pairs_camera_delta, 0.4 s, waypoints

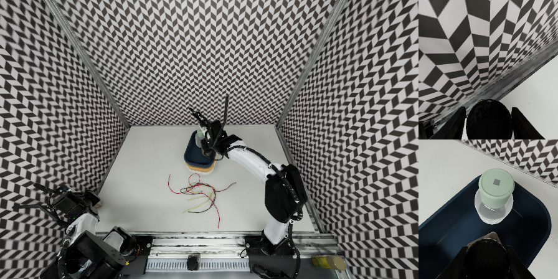R -16 15 768, -36 -2 93, 85 -42 32, 40. L -593 280 677, -66 0 75, 58 -63 51, 54. Camera 796, -1 -63 -77

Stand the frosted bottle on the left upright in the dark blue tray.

R: position x=-1 y=+1 z=+3 rotation rx=+0.3 ry=+0.2 rz=+0.5 grip=+21 | L: position x=+1 y=-1 z=+0 rotation rx=+0.0 ry=+0.1 rz=+0.1 grip=-54
